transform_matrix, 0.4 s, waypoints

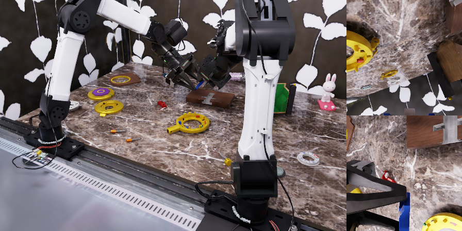R 366 -16 135, 34 64 -69, 7 -75 -66, 23. L 383 13 120, 8 -74 -67, 93 -18 31, 43. Camera -500 -400 527, 76 44 -48, 49 -87 -1
right matrix: 0.939 0.074 0.336 0.366 -0.171 -0.747 0.642 -0.016 0.298 -0.661 -0.689 0.135; gripper: 0.023
left matrix: 0.351 0.933 0.078 0.383 0.645 -0.181 -0.742 0.013 -0.678 0.311 -0.666 0.120; gripper: 0.043

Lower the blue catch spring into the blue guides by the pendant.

right matrix: 0.929 0.077 0.361 0.376 -0.183 -0.753 0.632 -0.008 0.321 -0.653 -0.686 0.127
left gripper: 0.030
